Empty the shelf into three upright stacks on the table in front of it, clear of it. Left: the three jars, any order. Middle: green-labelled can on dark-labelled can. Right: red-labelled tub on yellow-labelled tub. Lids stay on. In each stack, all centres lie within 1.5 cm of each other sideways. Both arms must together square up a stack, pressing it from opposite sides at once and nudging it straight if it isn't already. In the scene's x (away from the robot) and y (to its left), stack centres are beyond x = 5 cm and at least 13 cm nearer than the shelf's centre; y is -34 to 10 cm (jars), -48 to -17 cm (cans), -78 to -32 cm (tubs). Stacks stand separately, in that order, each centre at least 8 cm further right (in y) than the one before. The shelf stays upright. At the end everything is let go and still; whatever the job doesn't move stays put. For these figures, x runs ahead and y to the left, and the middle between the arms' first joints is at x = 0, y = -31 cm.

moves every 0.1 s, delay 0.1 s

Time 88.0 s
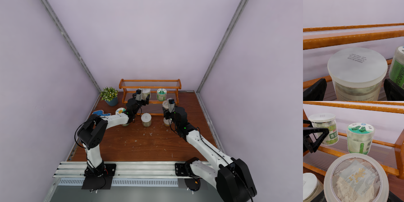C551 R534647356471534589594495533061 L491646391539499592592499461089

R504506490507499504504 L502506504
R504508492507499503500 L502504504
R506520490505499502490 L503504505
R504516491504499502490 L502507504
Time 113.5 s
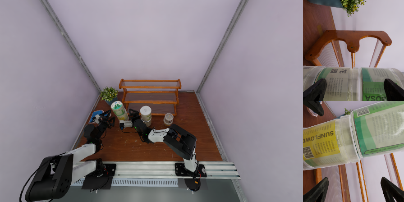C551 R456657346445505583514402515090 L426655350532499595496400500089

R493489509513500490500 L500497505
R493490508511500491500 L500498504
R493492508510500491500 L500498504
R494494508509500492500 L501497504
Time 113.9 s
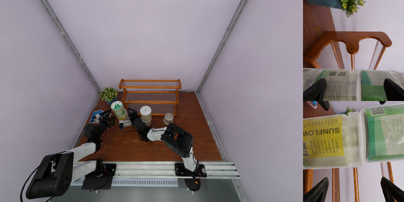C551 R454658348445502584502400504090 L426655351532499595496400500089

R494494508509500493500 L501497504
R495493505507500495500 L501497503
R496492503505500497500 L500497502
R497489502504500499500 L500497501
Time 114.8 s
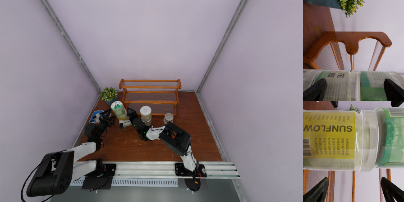C551 R453659350445501584496400499090 L426654352532499595496400500089

R497490501
R497490501
R498492501
R499495500
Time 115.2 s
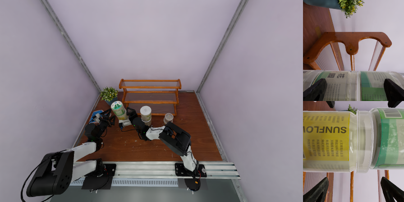C551 R453657350445499584497400497090 L426654352531499595497400499089

hold
hold
hold
hold
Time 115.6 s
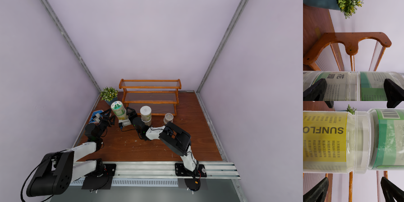C551 R453657350445499584496400497090 L426654352531498595498400499089

hold
R495500497500500499500 L504500501
R491501495 L508500501
R489503494499500498500 L509500501
R489508493498500497500 L506501502
R490513494498500496500 L504501502
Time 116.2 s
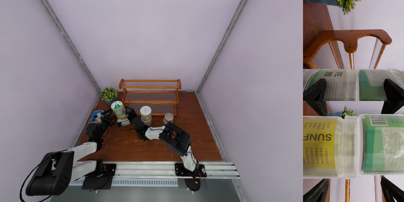C551 R451655350445497583498400495090 L429654352532498595498400498089

R491514496498501496500 L506502502
R491514496498501497500 L507502502
R493511496 L505503500
R496510496498498499500 L505502497
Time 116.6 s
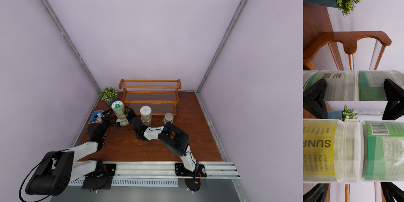C551 R450655351448497585498400495090 L430653353528497596498400498089

R495510495498497499500 L505503496
R495510495498497499500 L505503496
R495510495498497499500 L505503496
R495510495498497499500 L505503496
R495510495498497499500 L505503496
R495510495498497499500 L505503496
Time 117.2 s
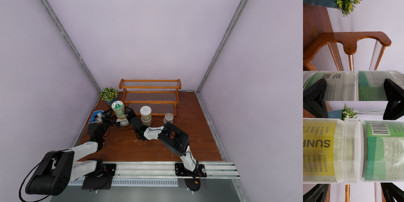C551 R450655351448497585498400496090 L430653353528497596498400498089

R495509495499497498500 L505504497
R496509495499498498500 L505505497
R496508495499498498500 L505505497498502500500
R496508495499498498500 L505505497498503500500
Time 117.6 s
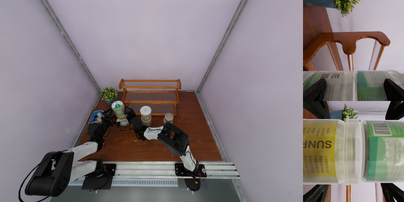C551 R450655351448497585499400496090 L430653353528497596498400497089

R496508495499498498500 L504505497498503500500
R496507495499498498500 L505506497498503500500
R496507495499498498500 L505506497498503500500
R496507495499498498500 L505506497498503500500
R496507495499498498500 L505506497498503500500
R496507495499498498500 L505505497498503500500
R496507495499498498500 L505505497498503500500
R496507495499498498500 L504505497498503500500
R497506496499498498500 L504505497498503500500
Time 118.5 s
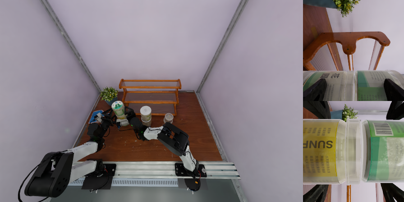C551 R450656351448497585499400496090 L430653353527497596498400497089

R497506496499498498500 L505505498498503500500
R510499501500501499500 L495508495498501500500
R523492506501505501500 L485511493497498500500
R529487509502507502500 L480512492496497500500
R532481511503507502500 L479515493495498499500
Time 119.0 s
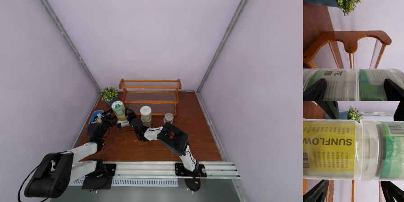C551 R451662349446503584494400499090 L428654351529498596498400499089

R534474514504507502500 L481520495493500499500
R529467498505506504500 L480514488494500499500
R524464487505506505500 L480504482497500499500
R518463480505505506500 L482495478
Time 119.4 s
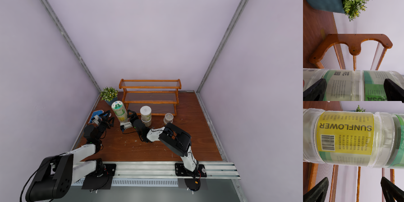C551 R455664347445505583491400500090 L423656349529500596498400501089

R514463484506506507500 L487496484
R515465490505505507500 L490502486496500499500
R518467497505505507500 L490509487494500498500
R518467498505505507500 L489507486495499498500
